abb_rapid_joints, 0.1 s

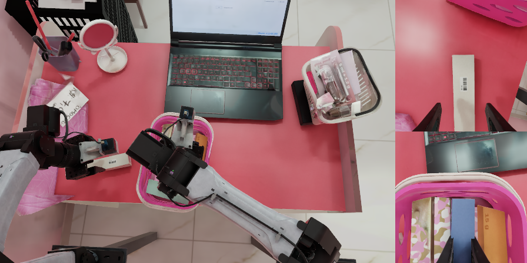R joints 58 121 108 -60 27 63, 312 52 129, 51 -2 -86, -14 -99 -6, 20. L joints 8 89 59 -57 22 83, 273 286 79, 9 -36 -93, -97 -24 0, 54. Camera 144 -8 844, 27 4 -96, 4 -100 -3
T_ROB_R: MoveAbsJ [58.5,121.1,107.6,-60.1,26.6,63.1], vmax, fine, tool0;
T_ROB_R: g_MoveTo 20.4;
T_ROB_L: MoveAbsJ [8.2,89.3,58.8,-57.2,22.0,83.5], vmax, fine, tool0;
T_ROB_L: g_MoveTo 54.3;

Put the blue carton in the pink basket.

T_ROB_R: MoveAbsJ [58.2,121.3,107.4,-60.3,26.6,62.9], vmax, fine, tool0;
T_ROB_R: g_MoveTo 15.2;
T_ROB_L: g_MoveTo 54.4;
